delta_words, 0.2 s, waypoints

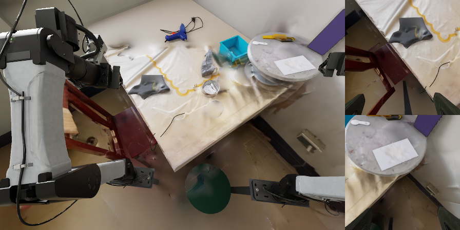R 527 369 348, 24 77 59, 97 -13 -22, 92. L -239 368 324, 4 88 47, 100 0 -8, 92. Camera 675, -4 89 46, 100 5 0

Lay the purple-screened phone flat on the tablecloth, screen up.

R right 33 up 10 away 60 tipaway 7 cw 6 tipright 7
